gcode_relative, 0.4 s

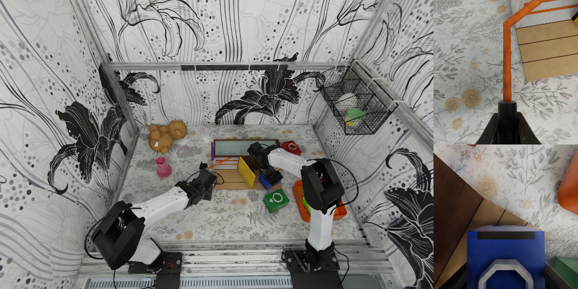R 358 -209 60, 21 -39 -90, -89 -46 0, 68. L 276 127 90, 55 -9 -83, -18 -98 -1, 17. Camera -146 69 908, 64 -1 -77, -2 -100 0

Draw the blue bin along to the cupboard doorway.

T1 G91 G1 X0.6 Y0.7 Z1.4 A0.1 B-0.3 C0.1 S88.6
T2 G91 G1 X4.7 Y-1.8 Z0.1 A-0.2 B0.0 C-1.0 S0.0
